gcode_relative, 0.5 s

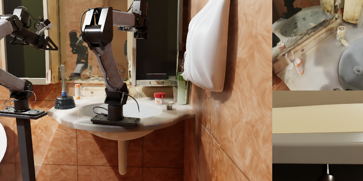R 376 -248 392, 98 18 -12, 12 0 99, 56. L 166 157 305, 77 -48 -43, -53 -85 -1, 59. Camera -885 -560 331, 95 26 -20, 26 -96 0

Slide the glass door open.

T1 G91 G1 X2.9 Y0.9 Z-1.9 A-0.2 B0.2 C0.1 S55.8
T2 G91 G1 X0.1 Y0.0 Z-1.0 A0.0 B0.0 C0.0 S59.8
